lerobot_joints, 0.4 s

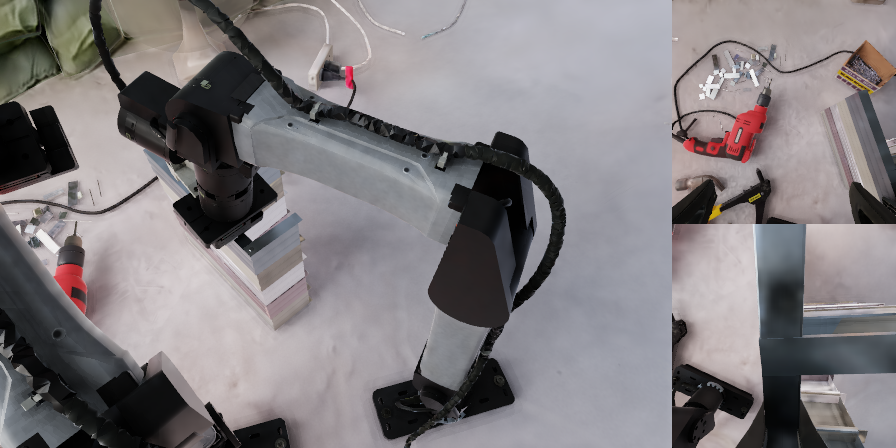R joints 48 95 96 -80 2 19, 226 79 218, 16 13 -98, 49 -87 -4, 14. L joints 26 78 110 -89 7 11, 254 265 362, 54 13 -83, 22 -98 -1, 93. Camera -123 31 712, 55 -15 -82, -26 -96 0
{"right_j1.pos": 48.5, "right_j2.pos": 94.5, "right_j3.pos": 96.3, "right_j4.pos": -80.2, "right_j5.pos": 1.9, "right_j6.pos": 19.0, "right_grip.pos": 15, "left_j1.pos": 26.2, "left_j2.pos": 78.0, "left_j3.pos": 110.4, "left_j4.pos": -89.2, "left_j5.pos": 7.3, "left_j6.pos": 11.4, "left_grip.pos": 100}

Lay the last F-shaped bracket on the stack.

{"right_j1.pos": 48.4, "right_j2.pos": 95.0, "right_j3.pos": 96.6, "right_j4.pos": -80.9, "right_j5.pos": 1.8, "right_j6.pos": 18.7, "right_grip.pos": 53, "left_j1.pos": 26.2, "left_j2.pos": 78.0, "left_j3.pos": 110.4, "left_j4.pos": -89.2, "left_j5.pos": 7.3, "left_j6.pos": 11.4, "left_grip.pos": 100}
